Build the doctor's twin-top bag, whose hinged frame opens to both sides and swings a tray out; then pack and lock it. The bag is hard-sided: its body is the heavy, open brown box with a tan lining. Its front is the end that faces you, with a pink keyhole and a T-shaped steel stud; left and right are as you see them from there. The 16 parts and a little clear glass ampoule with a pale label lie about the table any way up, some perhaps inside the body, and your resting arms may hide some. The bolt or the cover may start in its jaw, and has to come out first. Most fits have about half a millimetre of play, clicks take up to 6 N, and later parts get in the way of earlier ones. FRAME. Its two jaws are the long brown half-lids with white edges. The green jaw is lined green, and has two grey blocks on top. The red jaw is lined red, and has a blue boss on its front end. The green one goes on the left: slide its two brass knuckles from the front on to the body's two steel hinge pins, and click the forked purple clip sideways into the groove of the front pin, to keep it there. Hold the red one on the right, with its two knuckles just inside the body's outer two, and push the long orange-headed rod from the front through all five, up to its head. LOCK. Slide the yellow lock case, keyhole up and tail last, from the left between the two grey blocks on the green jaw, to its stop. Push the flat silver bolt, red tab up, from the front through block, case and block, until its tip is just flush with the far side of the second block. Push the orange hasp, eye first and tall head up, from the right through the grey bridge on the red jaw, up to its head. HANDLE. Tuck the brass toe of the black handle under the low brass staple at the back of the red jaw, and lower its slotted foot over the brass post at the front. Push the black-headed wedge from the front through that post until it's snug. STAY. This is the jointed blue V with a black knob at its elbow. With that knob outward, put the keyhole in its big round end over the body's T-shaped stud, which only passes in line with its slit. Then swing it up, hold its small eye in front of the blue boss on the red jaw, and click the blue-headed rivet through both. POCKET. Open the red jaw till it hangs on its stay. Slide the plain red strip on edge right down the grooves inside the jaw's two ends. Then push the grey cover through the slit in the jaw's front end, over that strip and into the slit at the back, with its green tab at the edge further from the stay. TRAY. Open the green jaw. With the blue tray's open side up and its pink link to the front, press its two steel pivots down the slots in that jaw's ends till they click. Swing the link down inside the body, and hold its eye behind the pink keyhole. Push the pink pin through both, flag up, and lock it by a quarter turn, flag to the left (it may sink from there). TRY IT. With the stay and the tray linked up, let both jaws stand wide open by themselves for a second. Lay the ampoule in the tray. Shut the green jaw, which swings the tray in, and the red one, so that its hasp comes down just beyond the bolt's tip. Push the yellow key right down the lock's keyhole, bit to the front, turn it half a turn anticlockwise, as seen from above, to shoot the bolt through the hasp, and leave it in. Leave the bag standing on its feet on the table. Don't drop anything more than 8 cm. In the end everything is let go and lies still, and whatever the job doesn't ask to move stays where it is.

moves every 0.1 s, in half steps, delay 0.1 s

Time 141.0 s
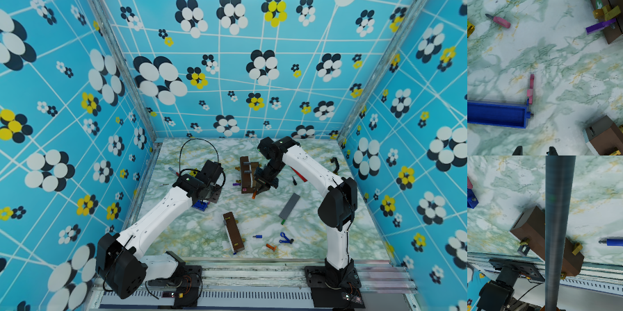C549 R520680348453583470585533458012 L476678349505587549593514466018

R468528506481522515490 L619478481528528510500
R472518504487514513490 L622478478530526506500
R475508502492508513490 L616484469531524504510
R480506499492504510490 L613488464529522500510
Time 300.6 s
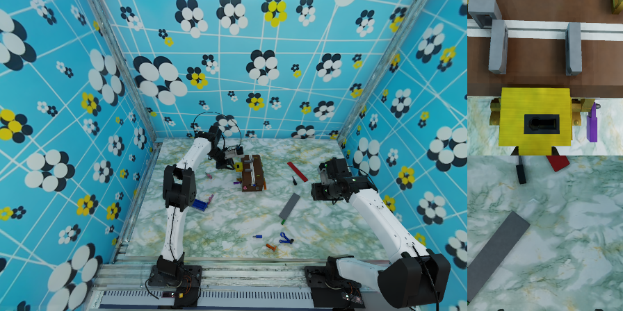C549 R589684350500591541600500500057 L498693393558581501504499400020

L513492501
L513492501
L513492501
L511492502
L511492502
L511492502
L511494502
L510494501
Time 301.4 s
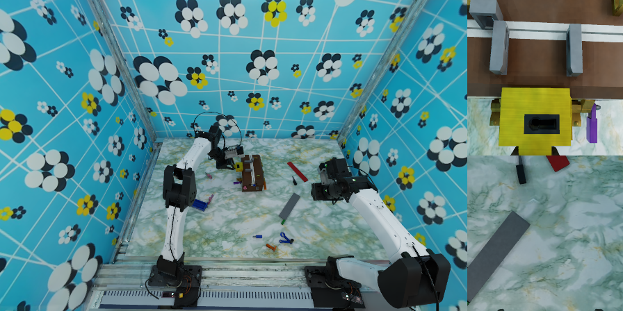C549 R589684350500591541600500500057 L498692393558581501504499400020

L508496502
L507496500
L507496500
L508496502
L508496502
L507496500
L507496500
L507496500
L507496500
L507496500
L507496500
L507496500
L507496500
L507496500
L507498500
L504498499
L504498499
L500498500
L494498502
L494498502
L496498501
L496498501
L496498501
L496498501
L496498501
L496498501
L496500501
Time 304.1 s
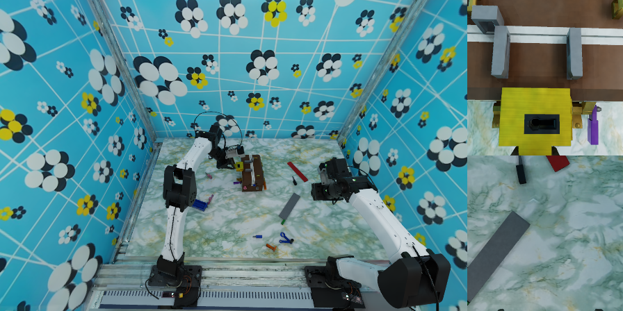C549 R589684350500591541600500500057 L498692393558581502504500400020

L496500501
L496500501
L496500501
L496500501
L496498501
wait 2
L496500501
L496500501
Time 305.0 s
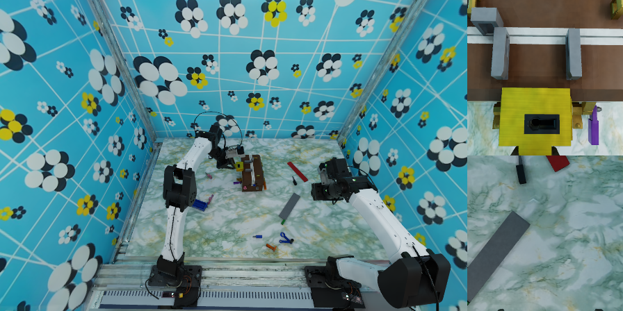C549 R589684350500591541600500500057 L498692393559581502503500400020

L496500501
L496500501
L496500501
L496500501
L496502501
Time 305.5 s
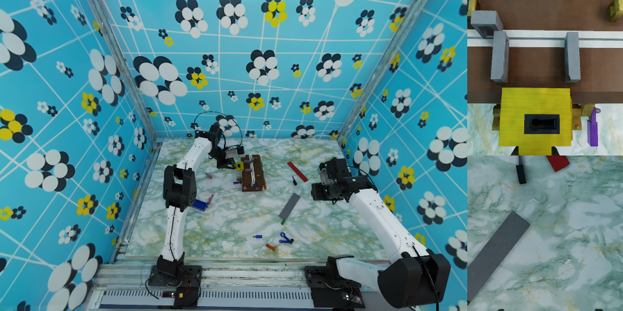C549 R589684350500591541600500500057 L499692393559580502502500400020

L496502501
L496504501
L496504501
L500504500
L506504498
L504504499
L506504501
L507504500
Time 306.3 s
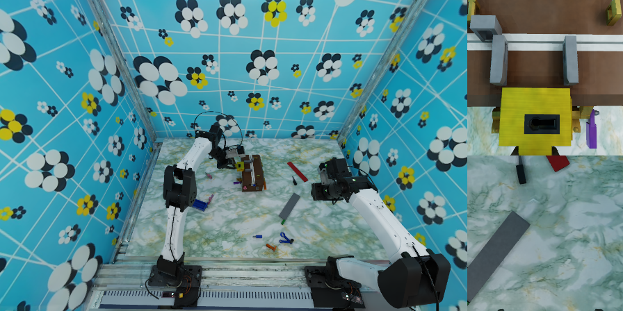C549 R589684350500591541600500500057 L499691393560580501502500400020

L506504501
L502504503
L499504503
L498504504501496504490
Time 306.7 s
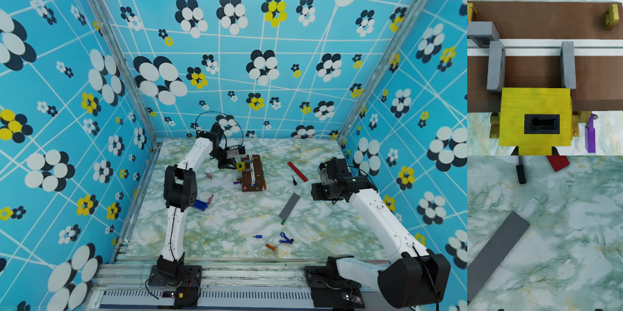C549 R589684350500591541600500500057 L500691392560580501502500400020

L498506504499496506490
L498506504499496506490
L498506504499496506490
L497508502499496506490
L497512499497496507490
L496512501499498506490
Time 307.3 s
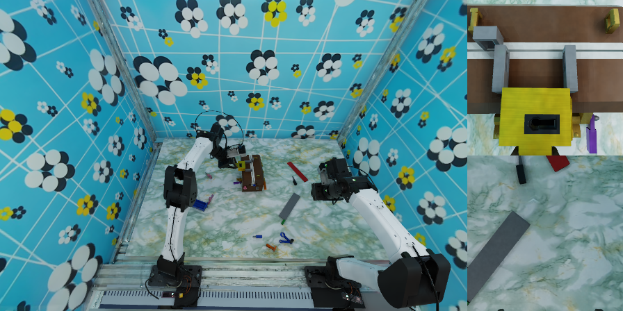C549 R589684350500591541600500500057 L501690393560580502502501400020

L496512501499498506490
L496512501499498506490
L496512501499498506490
L496512501499498506490
L496512501499498506490
L496512501499498506490
L496510501
L496510501
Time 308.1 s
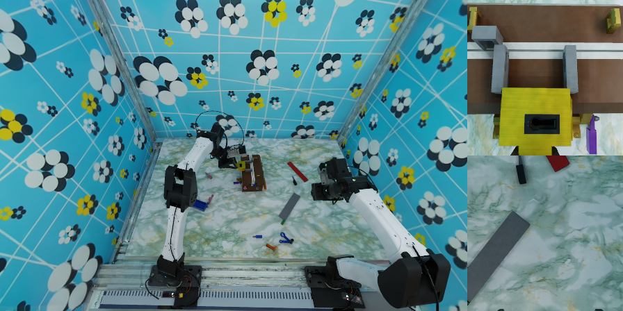C549 R589684350500591541600500500057 L501691393560580502502501400020

L496508501
L496508501
L497508499
L497508499
L497508499
L497508499
L497508499
L502506499
L507508500
L510508501
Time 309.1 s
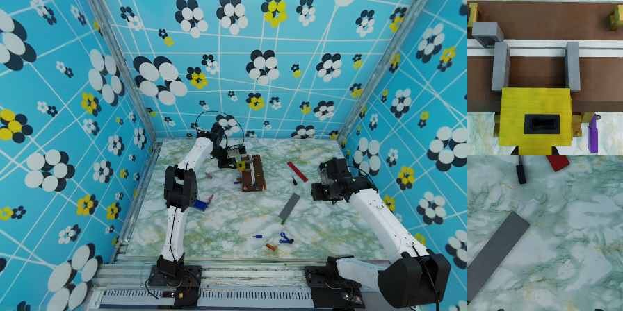C549 R589684350500591541600500500057 L501691393559581503503501400020

L512506500
L514506503
L518506502
L518506502
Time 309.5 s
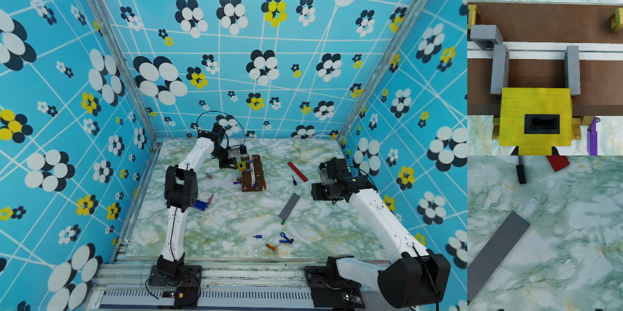C549 R589684350500591541600500500057 L501691393558581503504501400020

L523504502
L525502502
L523500502
L524500504
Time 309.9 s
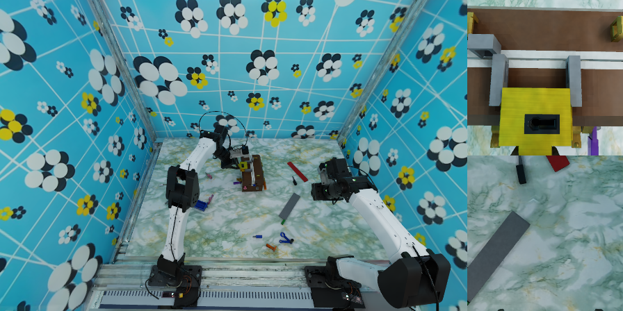C549 R589684350500591541600500500057 L504691393558582503503501400020

L524500504
L525500502499502496490
L523500502
L521500503
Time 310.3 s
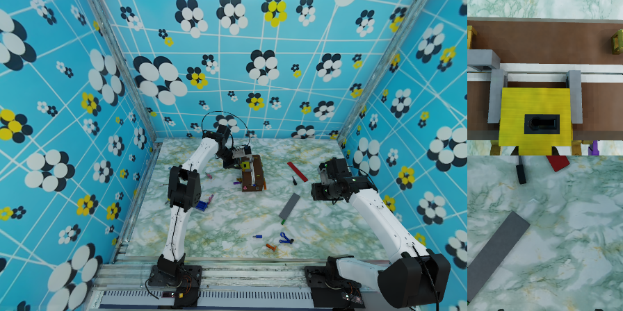C549 R589684350500591541600500500057 L506691393558582503503501400020

L521500503
L517500503
L514500503
L511500502
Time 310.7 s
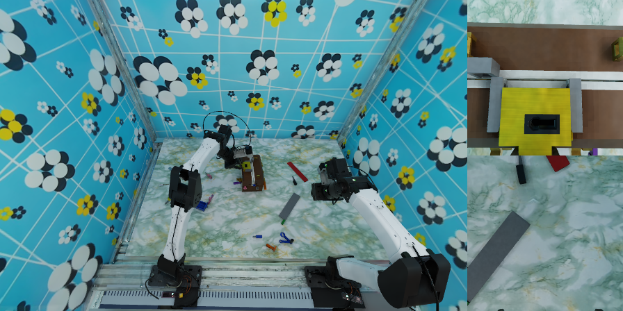C549 R589684350500591541600500500057 L507691393558582503504501400020

L511500502
L511500502
L511500502
L511500502
L511500502
L511500502
L511500502
L508500502
L508500502
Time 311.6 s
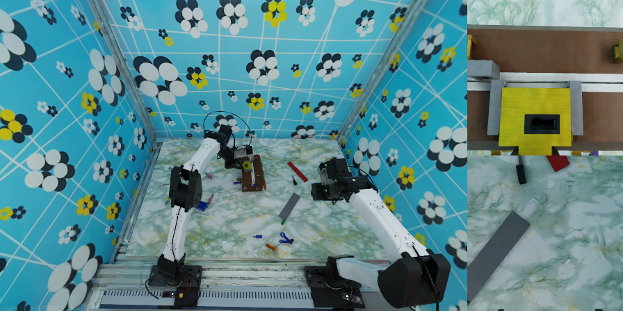C549 R589684350500591541600500500057 L508691393558582503503501400020

L508500502
L508500502
L508500502
L508500502
L508500502
L506500501
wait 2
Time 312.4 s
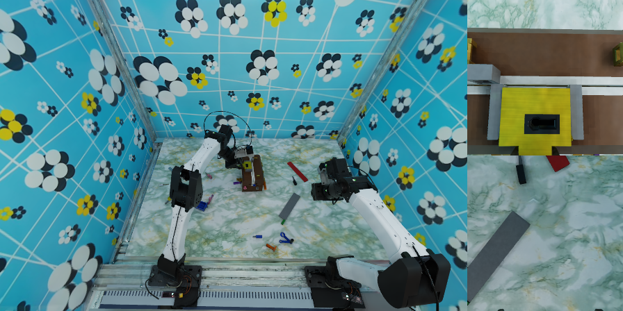C549 R589684350500591541600500500057 L508692393558581503503501400020

hold
L513496498499502496490
L524492496503506493490
L532486494503508491490
L542482491504510488490
L541482493503508486490
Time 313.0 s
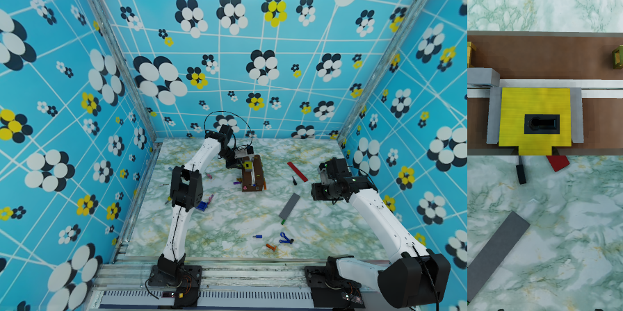C549 R589684350500591541600500500057 L509692393559581502503501400020

L541482493504508488490
L541482493506508487490
L530486495505508489490
L522488497503506491490
L518490498503504493490
L514492500503504493490
L508494502502502496490
L504496502502500499490
L497498502
L495500503
L497500502
L497500502
L497500502
L497500502
L497500502
L497500502
L497500502
L497500502
L497500502
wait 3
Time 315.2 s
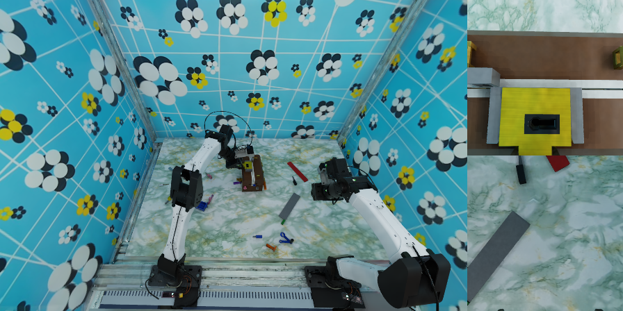C549 R589684350500591541600500500057 L509692393559581502503500400020

hold
hold
hold
hold
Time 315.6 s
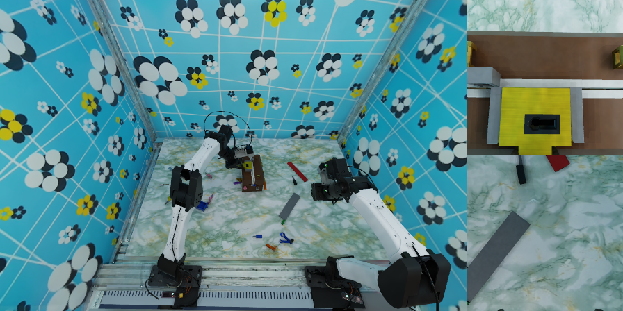C549 R589684350500591541600500500057 L509692393560580502503500400020

hold
L500500500501500502514
L502500499500500500510
L502500499500500500508
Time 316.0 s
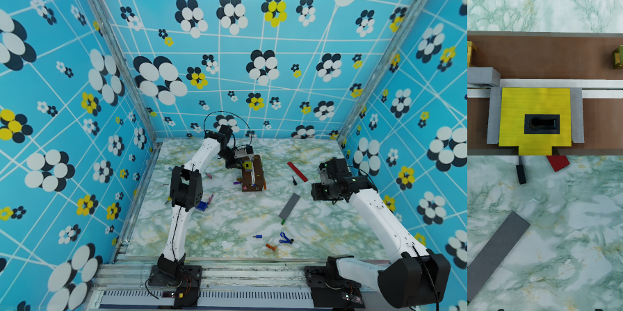C549 R589684350500591541600500500057 L509692394560580502503501400025

L501500494
L500498493
L500498493
L500498493
L500498493
L500496493
L500496493
L500496493
L500496493
L498498494
L500498493
L500496493
L500498493
L500498493
L500498493
L500498493
L500496493
L500498493
L498498494
L498498494
L500498493
L500496493
L498498494
L498496494
L498496494
L498498494
R502502506 L491488494
R503502512 L482478495
R508502526503502501500 L476456496
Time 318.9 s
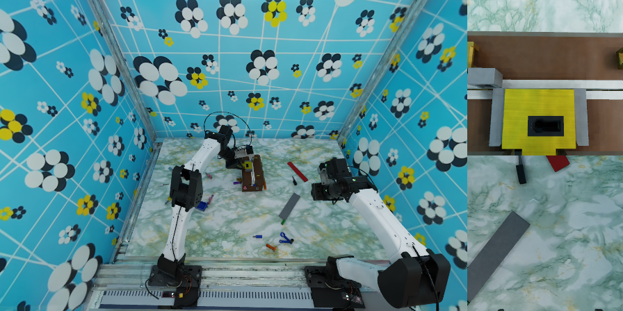C549 R589684350500591541600500500057 L509692394560580502503501400029

R511500538506502501500 L475436498
R517496558511500502500 L453438524498476511500
R522494574515500505500 L429462542493454522500
R528494582517498503500 L406506557488428532500
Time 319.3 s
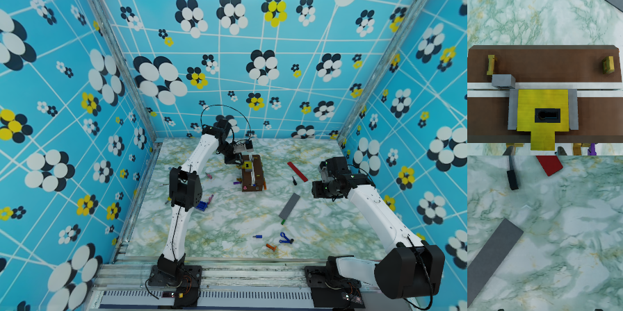C549 R592686354501591540600500497057 L507681395560580507505505400029

R527496585519498504500 L389548568485410536500
R529494584521496503500 L377574568486398538500
R532494585521496503500 L371560573499392534500
R536494584520496501500 L369528574516390528500
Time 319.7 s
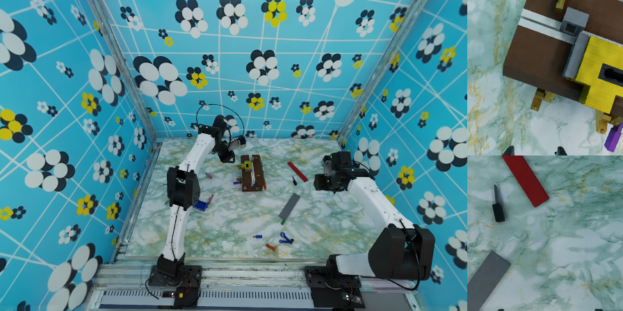C549 R597688365501589545600502495057 L494690401540590517541499409029

R538494583522496500500 L366502576528390525500
R540496579522496500500 L365494572536388519500
R543498577522496500500 L363496568541388516500
R548498576522496500500 L360502553545388514500
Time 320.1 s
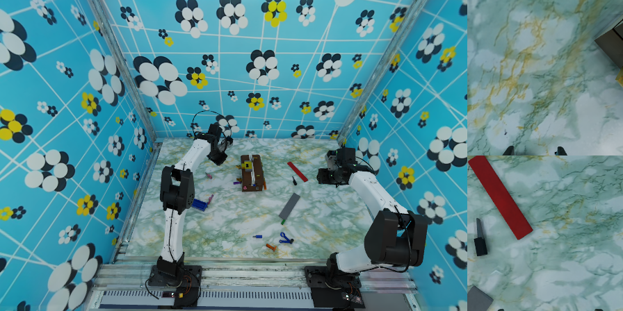C549 R604690375501586550600503494057 L477697406515593534578511438029

R549498575522496500500 L360500546548390511500
R552498571522496497500 L360494534556390509500
R551498570522496497500 L359486526562390507500
R554498568521496496475 L359482511567392504500
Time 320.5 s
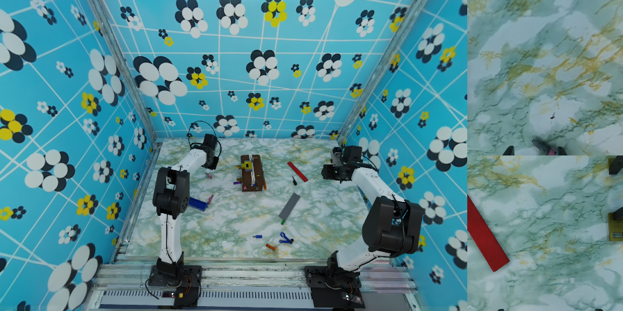C549 R614693384502583556600503492057 L458706405485586548597523489029

R557500565521496496475 L359478504572394503500
R559502561521496496486 L362476490576396503500
R562502558521496496500 L363476480580398502500
R562502555522494493500 L379474476576408503500
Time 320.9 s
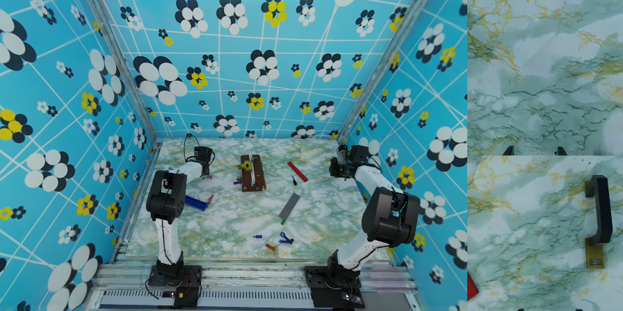C549 R624696391504579561600502491032 L441712399460573555590521538029

R562502555522494493500 L392470478574420504500
R563502552521494491500 L414466485565434505500
R561504549521496491500 L426468486555446504500
R548506540517494493500 L443470494544458505500
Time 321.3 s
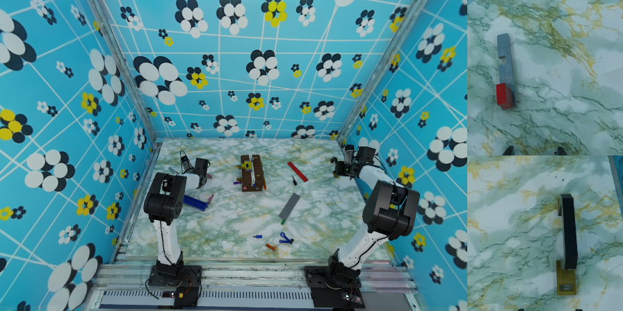C549 R635699396506575566600500490032 L431714394443560556575509566029

R534506533516494495500 L453478497535468506500
R516506528514494496500 L462486501523476506500
R506506524512494497500 L466494499516482506500
R502504518508494497500 L468496499510484508500
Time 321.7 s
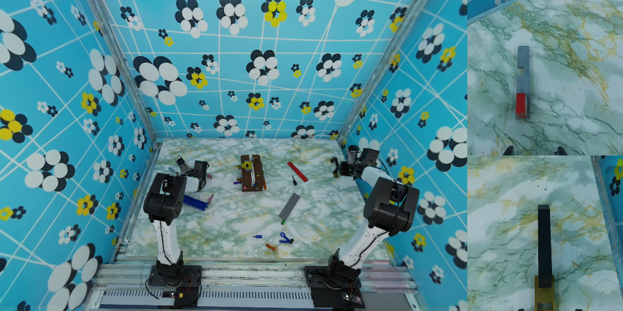C549 R639701399507572569600499490032 L429713394440554558570500572029

R499506513504496499500 L470502494505484508500
R498508508 L470502494504484509500
R498506508 L471504493504486509500
R498506508 L471504493502486511500
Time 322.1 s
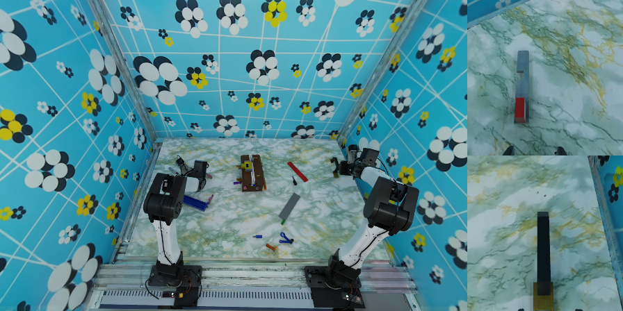C549 R639701400508571570600498491032 L429712394439553559569498572029

R498506508 L471504493501486509500
R499504506 L470506491501486509500
R498500504 L473506491501486509500
L473506491501488509500
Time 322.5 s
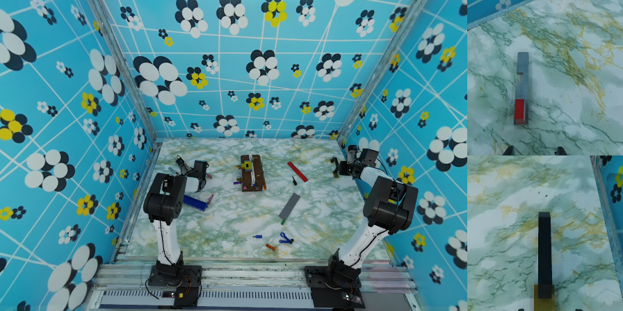C549 R639702400507571570600499492032 L429712395439553560569498572029

L472506490501488509500
L472506490499488510500
L473506491499488510500
L473506491499486510500
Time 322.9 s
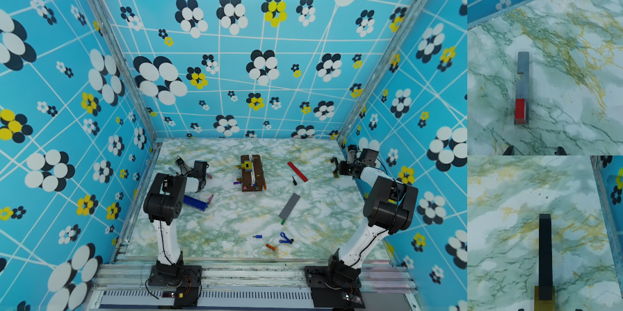C549 R639702401507570571600499492032 L429712395439552560569497573029

L471504493499486510500
L471504493499488510500
L473504491499488510500
L473504491501488509500
L473506491501488509500
L473506491500488507500
L473506491498488508500
L473506491498488508500
L473506491498488508500
L473506491498488508500
L473506491498488508500
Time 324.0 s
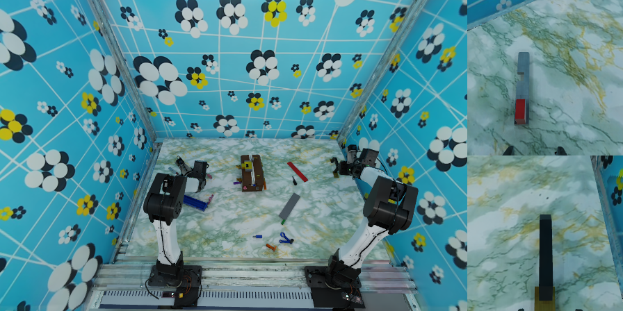C549 R639702401506570571600499492032 L428712394439552559568497573029

L476504492498488508500
L483500497500492507500
L491496501502494503500
L495494503
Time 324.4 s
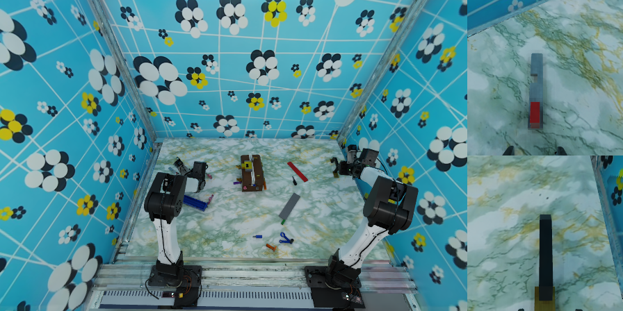C549 R639702401506570571600499492032 L426713393435551556566500575029

L497494502
L498494504
L498494504
L489500509
L482506517
L477510523
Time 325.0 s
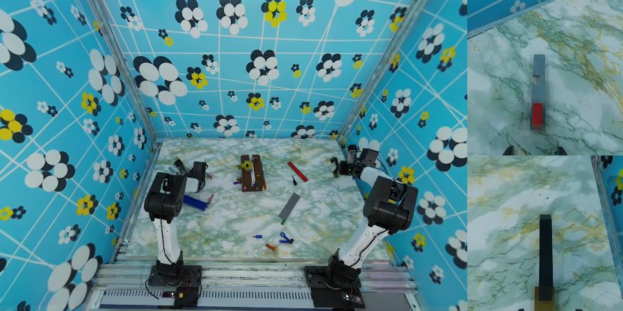C549 R639702401506570571600499492032 L425714393434551555565501576029

L479510526
L485504529
L493502529504506499500
L496498527504506499500
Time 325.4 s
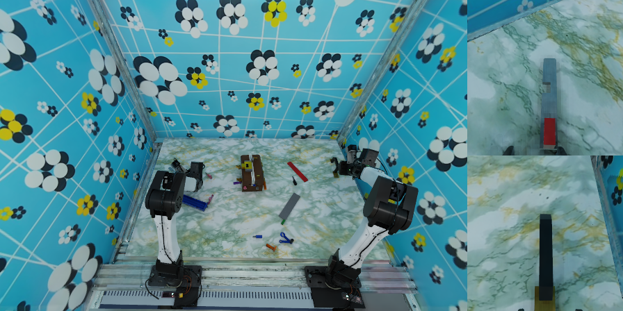C549 R639702401506570571600499492032 L421717394432551553563502578029

L496500527504506499500
L496500527503506498500
L494502528503506498500
L496500524503506498500
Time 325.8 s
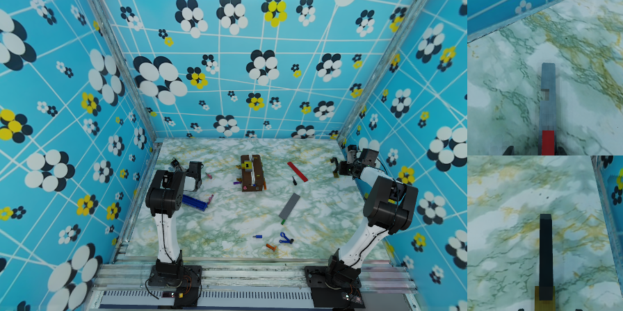C549 R639702400506570571600499492032 L419718396432550554563502578029

L502498521503506498500
L504498517503506498500
L505496516503504498500
L505496516503504498500
